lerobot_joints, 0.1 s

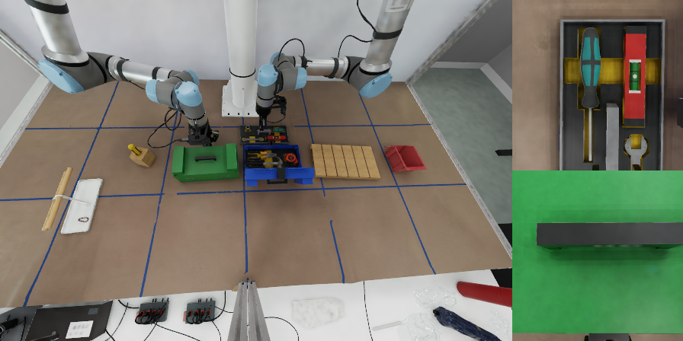R joints 29 -64 109 -94 109 66, 375 -180 86, 0 0 -100, 3 -100 0, 31. L joints -17 -123 -110 -82 -102 -169, 264 97 82, 0 0 -100, 100 0 0, 31. Camera 856 -3 807, -42 7 -91, 6 100 5
{"right_j1.pos": 29.4, "right_j2.pos": -64.5, "right_j3.pos": 108.6, "right_j4.pos": -93.8, "right_j5.pos": 108.8, "right_j6.pos": 66.3, "right_grip.pos": 36, "left_j1.pos": -16.5, "left_j2.pos": -122.7, "left_j3.pos": -110.5, "left_j4.pos": -82.0, "left_j5.pos": -101.9, "left_j6.pos": -169.1, "left_grip.pos": 35}

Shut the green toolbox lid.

{"right_j1.pos": 29.5, "right_j2.pos": -64.7, "right_j3.pos": 108.6, "right_j4.pos": -93.6, "right_j5.pos": 108.8, "right_j6.pos": 66.3, "right_grip.pos": 66, "left_j1.pos": -16.5, "left_j2.pos": -122.7, "left_j3.pos": -110.5, "left_j4.pos": -82.0, "left_j5.pos": -101.9, "left_j6.pos": -169.1, "left_grip.pos": 35}
